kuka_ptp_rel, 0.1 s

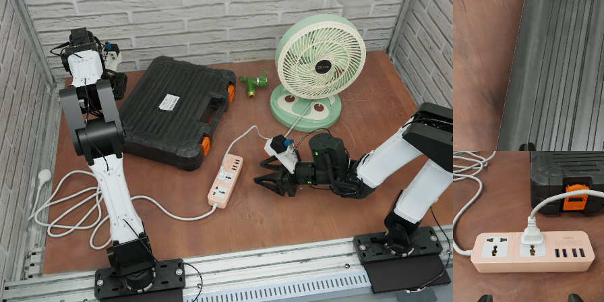R joints 50 84 15 47 -13 -4, 203 -12 95, 42 83 -37, 89 -46 -3, 47. L joints 10 116 100 -51 17 21, 482 338 142, 42 -23 -88, -28 -95 11, 0. Camera -449 174 993, 63 -9 -77, -14 -99 0

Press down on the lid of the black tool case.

R: GRIP(47.5)
L: PTP_REL {A1 0.10, A2 3.23, A3 2.90, A4 1.58, A5 -0.61, A6 1.04}
